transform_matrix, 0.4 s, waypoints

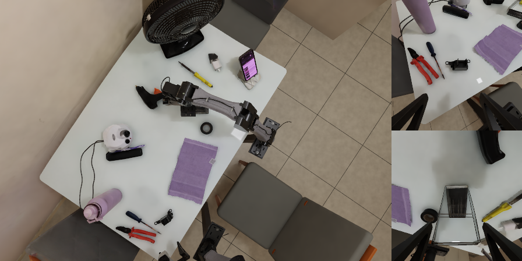R 426 -269 122, -2 -1 -100, 48 -88 0, 91. L 182 372 147, 61 -36 -71, -50 -87 1, 91. Camera 308 -123 1227, 3 -4 -100, -88 -47 0
right matrix: 0.878 0.478 -0.022 0.426 0.478 -0.879 -0.010 -0.269 -0.024 -0.002 -1.000 0.122; gripper: 0.091
left matrix: 0.617 -0.500 0.607 0.182 -0.346 -0.866 -0.362 0.372 0.707 0.013 -0.707 0.147; gripper: 0.091

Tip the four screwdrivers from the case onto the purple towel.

right matrix: 0.878 0.479 0.011 0.415 0.479 -0.878 0.013 -0.275 0.015 -0.006 -1.000 0.123; gripper: 0.092
left matrix: 0.618 -0.500 0.606 0.182 -0.345 -0.866 -0.363 0.372 0.707 0.015 -0.708 0.147; gripper: 0.092
